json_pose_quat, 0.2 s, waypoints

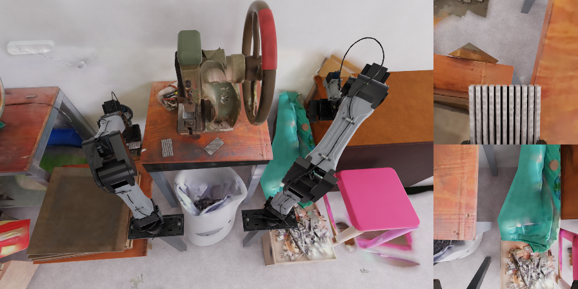R 268 -382 314, 47 0 -88, -1 -100 -1, 92. L 369 335 62, 31 4 -95, 16 -99 1, 46. Camera -175 2 919, 50 -3 -87, -6 -100 0
{"right": {"position": [0.268, -0.382, 0.314], "rotation": [0.002, -0.970, 0.008, -0.245], "gripper": 0.092}, "left": {"position": [0.369, 0.335, 0.062], "rotation": [0.009, -0.984, -0.077, -0.158], "gripper": 0.046}}

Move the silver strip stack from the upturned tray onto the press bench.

{"left": {"position": [0.423, 0.274, 0.071], "rotation": [0.006, -0.985, -0.037, -0.166], "gripper": 0.035}}
